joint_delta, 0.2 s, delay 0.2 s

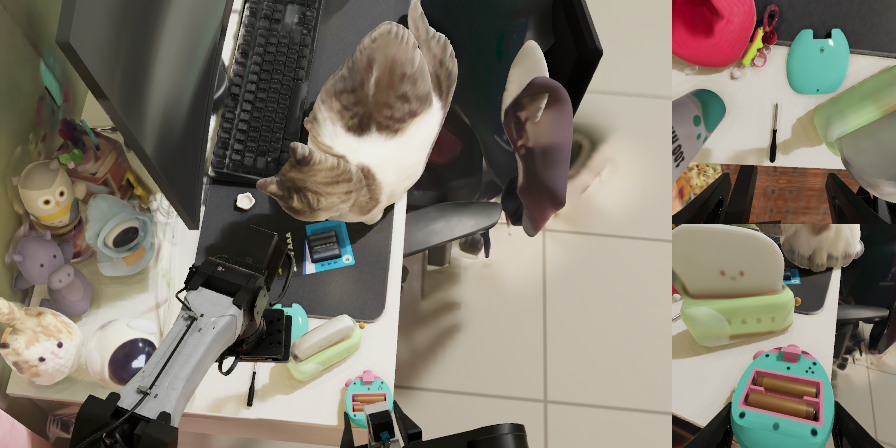R joints 91 104 12 20 71 70, 157 -56 14, 94 11 -32, 12 -99 1, 69. L joints -26 91 64 -62 1 -19, 247 104 92, 1 -3 -100, -13 -99 3, 71. Camera -115 27 1219, 43 -5 -90, -11 -99 0

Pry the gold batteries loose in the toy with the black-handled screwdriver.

R509522454712479344494 L471363338607465515499
